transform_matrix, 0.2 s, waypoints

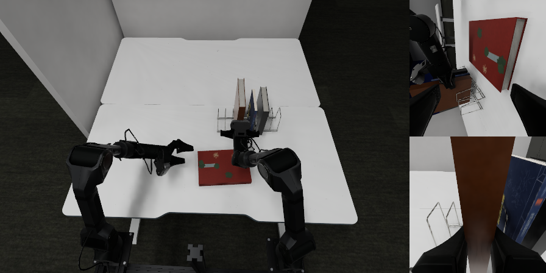R 508 -155 121, 96 -1 -27, -1 -100 1, 27. L 341 67 116, 16 -90 -41, -7 40 -91, 98. Camera -119 -43 964, 55 4 -84, 4 -100 -2
right matrix: 0.266 -0.010 0.964 0.508 0.006 -1.000 -0.012 -0.155 0.964 0.009 -0.266 0.121; gripper: 0.027
left matrix: -0.985 -0.068 0.157 0.341 -0.171 0.404 -0.899 0.067 -0.003 -0.912 -0.410 0.116; gripper: 0.098

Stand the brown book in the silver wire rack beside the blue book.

right matrix: 0.283 0.000 0.959 0.516 0.009 -1.000 -0.003 -0.154 0.959 0.009 -0.283 0.110; gripper: 0.000
left matrix: -0.985 -0.067 0.156 0.341 -0.170 0.403 -0.899 0.067 -0.003 -0.913 -0.408 0.116
